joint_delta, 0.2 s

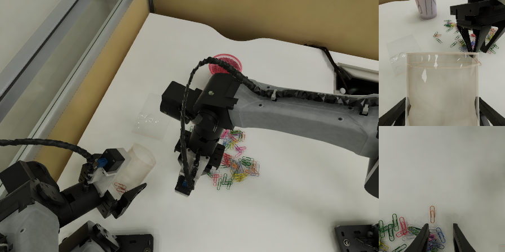R joints 60 134 111 -66 -23 -96, 170 119 49, -33 21 -92, 41 91 6, 32. L joints 40 50 18 -58 57 91, 159 259 84, 55 -64 -54, -77 -64 -2, 83. Camera 25 143 592, 44 -4 -90, -4 -100 2

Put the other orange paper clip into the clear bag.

R500514502466510483501 L500500500500500500497
